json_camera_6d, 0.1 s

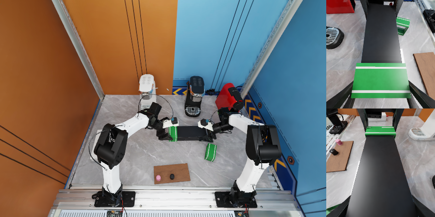R 224 157 896, -81 37 46, 1 -77 64, 81. L 46 147 889, 70 47 53, -1 76 -65, 88. Camera 877, 0 -64 -76
{"right": {"position": [0.224, 0.157, 0.896], "rotation": [-0.588, -0.523, -0.617, 0.012, -0.769, 0.640], "gripper": 0.081}, "left": {"position": [0.046, 0.147, 0.889], "rotation": [0.712, -0.450, -0.539, -0.014, 0.758, -0.652], "gripper": 0.088}}

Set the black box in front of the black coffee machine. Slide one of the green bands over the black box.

{"right": {"position": [0.224, 0.157, 0.896], "rotation": [-0.597, -0.517, -0.614, 0.015, -0.772, 0.636], "gripper": 0.039}, "left": {"position": [0.066, 0.147, 0.888], "rotation": [0.688, -0.454, -0.566, -0.030, 0.761, -0.648], "gripper": 0.047}}
